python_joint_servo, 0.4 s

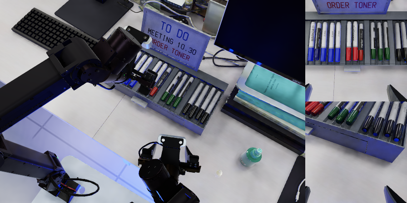R joints 69 96 48 7 42 30, 246 33 89, 79 29 -54, 35 -94 1, 88. L joints -25 77 87 -63 -15 -18, 334 201 264, 57 -3 -82, -4 -100 1, 87. Camera 25 -26 867, 38 21 -90, 48 -88 0
right.servo_j([1.207, 1.684, 0.833, 0.117, 0.732, 0.517])
right.gripper.move(0.088)
left.servo_j([-0.445, 1.350, 1.517, -1.097, -0.256, -0.315])
left.gripper.move(0.087)

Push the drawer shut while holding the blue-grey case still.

finish()
